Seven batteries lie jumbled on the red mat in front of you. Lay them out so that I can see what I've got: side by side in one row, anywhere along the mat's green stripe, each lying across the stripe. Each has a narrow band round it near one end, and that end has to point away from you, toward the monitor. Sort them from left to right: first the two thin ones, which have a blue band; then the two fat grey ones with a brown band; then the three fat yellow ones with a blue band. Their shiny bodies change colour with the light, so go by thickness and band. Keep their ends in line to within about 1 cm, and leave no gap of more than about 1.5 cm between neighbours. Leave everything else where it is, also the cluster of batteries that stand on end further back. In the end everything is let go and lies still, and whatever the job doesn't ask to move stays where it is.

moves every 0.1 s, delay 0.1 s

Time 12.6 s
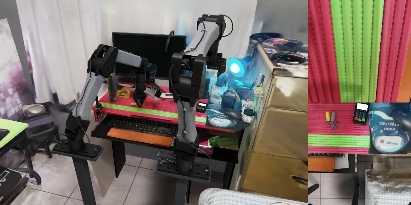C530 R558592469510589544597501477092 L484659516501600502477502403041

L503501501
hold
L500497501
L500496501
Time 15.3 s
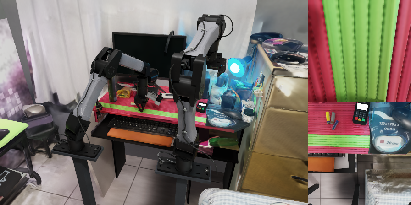C530 R558592469510589544597501477092 L485667517499600500477500403041

L499500498
hold
hold
hold
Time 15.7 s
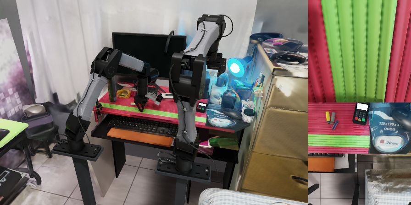C530 R558592469510589544597501477092 L485666516498600500477499403041

hold
hold
L500500500500500500514
L500500500500500500514
L500500500500500500510
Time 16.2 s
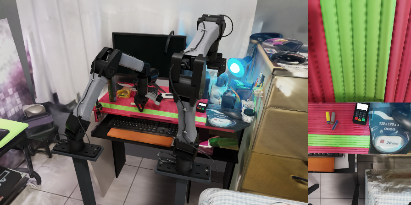C530 R558592469510589544597501477092 L485666516498600500477499403049

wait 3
L500484500503500497500
L501469500506500495500
L501460500508500494500
L501453501509500493500
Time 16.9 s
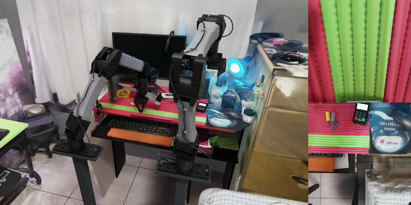C530 R558592469510589544597501477092 L484665516499600500477500403053

L496457507508499493500
L490468511506497495500
L476480524504494497493
L465484539503490498493
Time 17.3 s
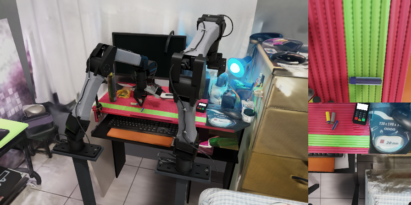C530 R558592469510589544597501477092 L485656518503600506477507403052

L462484545503489498486
L467489542503491499486
L479500521500495500486
L489505506498499501492
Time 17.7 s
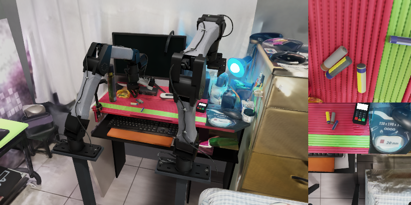C530 R558592469510589544597501477092 L474651531505599511488511401034

L496502500
L498500501
L498500503
L499500504
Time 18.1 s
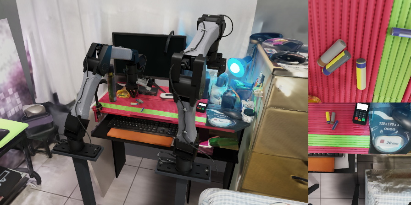C530 R558592469510589544597501477092 L472652531503600509488509401029

L499500503
L500500502
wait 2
L500508502499499500500
L500517502497499501500
L500526502496499502500
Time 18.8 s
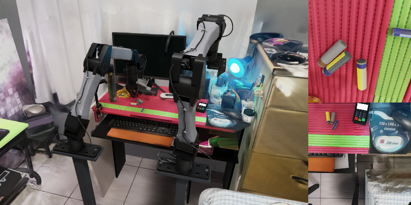C530 R558592469510589544597501477092 L472653531503600509488509401029

L500530502495499502500
L500526503496499502500
L501520504497499501500
L501513504
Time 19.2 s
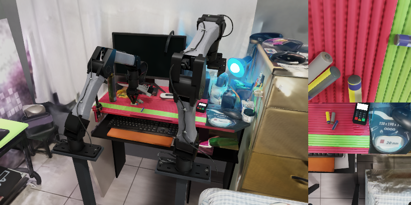C530 R558592469510589544597501477092 L472663531499600501487501401029

L500509504499499500500
L500506504
L500506503
L499504502
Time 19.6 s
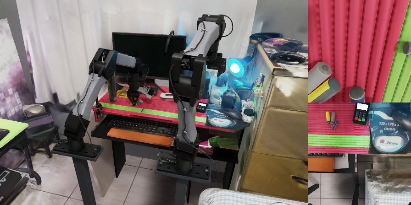C530 R558592469510589544597501477092 L472666531498600500487499401029

L499502502
L499502502
L499502502
L499502502
L499502502
L499502501
L500502500
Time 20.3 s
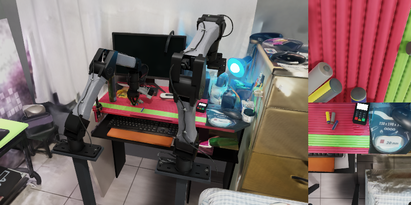C530 R558592469510589544597501477092 L472666532499600500488500401029

L500502499
L500502498
L500502498
L500502498
L500502498
L500502498
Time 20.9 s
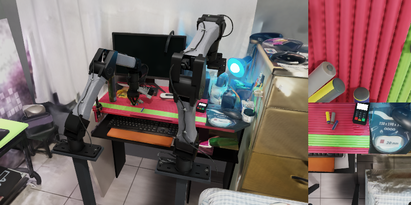C530 R558592469510589544597501477092 L472666532499600501488500401029

L500501498
L500501498499500500493
L500500499499500500493
L500500499500500500486
L500500499500500500487
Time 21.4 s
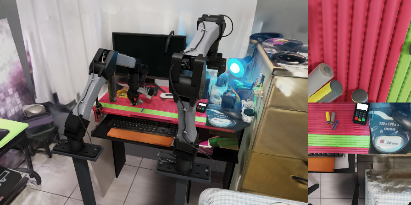C530 R558592469510589544597501477092 L472667532499600500488500401020

L500499500500500500489
L500499500500500500492
L500498500500500500492
L500498500500500500495
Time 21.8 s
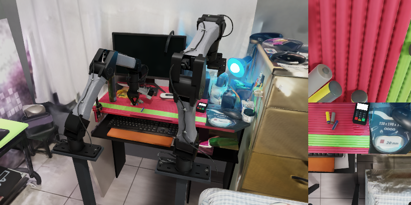C530 R558592469510589544597501477092 L472667532499600500488500401012

hold
L500483500503500499490
L500467501506500497490
L500458501508500496490
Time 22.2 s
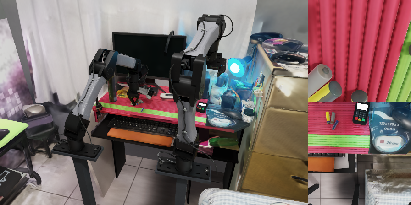C530 R558592469510589544597501477092 L472667531499600500488499401012

L501449502510500495490
L506450502510496495490
L509458500508493495490
L521471490504479496490
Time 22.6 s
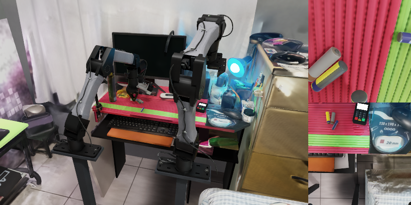C530 R558592469510589544597501477092 L472659532502600505489505401012

L531479482501466495490
L548480472500451494490
L558480466499441493490
L561480465498432492490
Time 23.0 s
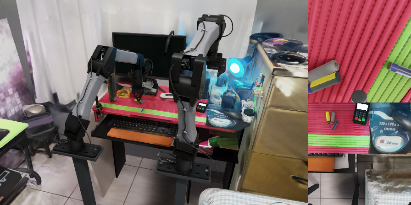C530 R558592469510589544597501477092 L481658526502600505521505402012

L562480467498426492490
L557485472498427493490
L552495473495430495490
L537510478494443499490
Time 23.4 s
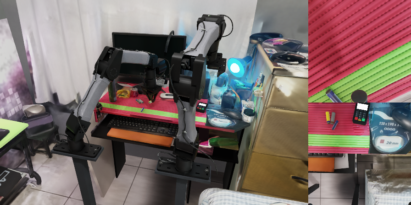C530 R558592469510589544597501477092 L501653516506600507575500434012

L526517482493454501490
L513516489495470503490
L506511495498482503490
L504502498500491502490
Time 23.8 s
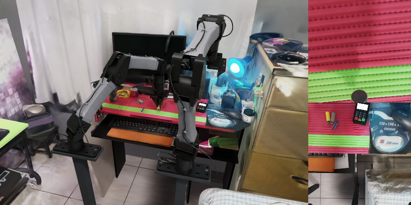C530 R558592469510589544597501477092 L509660511503600502595498470012

L504497499501495501490
L505494500
L505495499
L504496499
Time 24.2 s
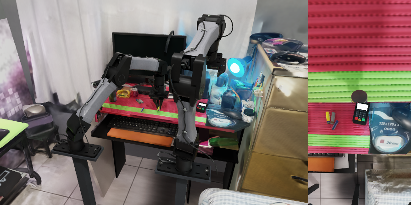C530 R558592469510589544597501477092 L509661510502600501597498476012

L504496498
L503496499
L502498499
hold
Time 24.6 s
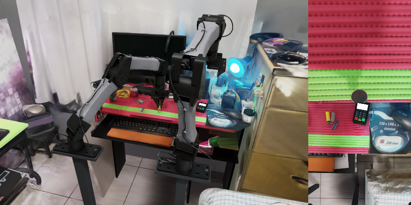C530 R558592469510589544597501477092 L510660510502600501597498477012

hold
L499500502
L499500502
L499500502
L499500502
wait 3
